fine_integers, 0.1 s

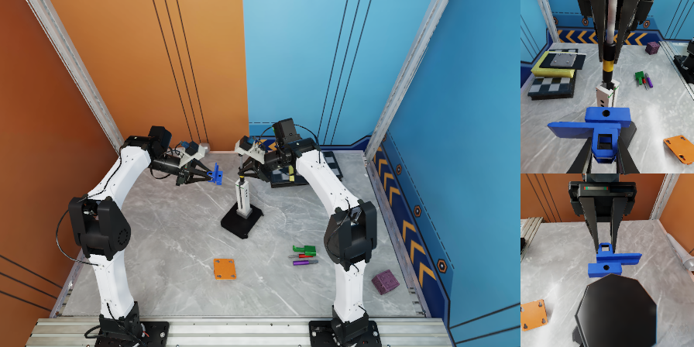R 407 -9 275, 7 87 -49, 100 -7 2, 16. L 410 104 252, -1 -91 -42, -100 1 2, 21. Camera -126 -66 896, 64 0 -77, 0 -100 0
40731,-905,27489,-16394,-15465,-9801,1556,40950,10397,25217,15220,-15143,9534,2127

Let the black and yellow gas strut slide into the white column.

40719,-900,27078,-16471,-15377,-9618,76,40940,10385,25244,15200,-15129,9542,807
